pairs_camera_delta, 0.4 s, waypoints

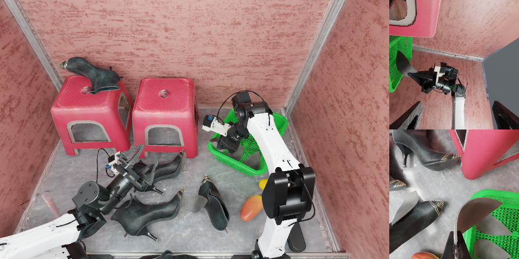R 94 61 844, -43 46 78, 39 -68 62, 2. L -145 83 700, 61 -72 32, -34 -61 -72, 89. Camera 891, 1 -63 -78

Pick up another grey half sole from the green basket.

R: position x=-100 y=-14 z=-125 rotation rx=+5.0 ry=-33.0 rz=+2.6 grip=-2 | L: position x=+26 y=-13 z=-6 rotation rx=+2.5 ry=+4.3 rz=+1.3 grip=-1
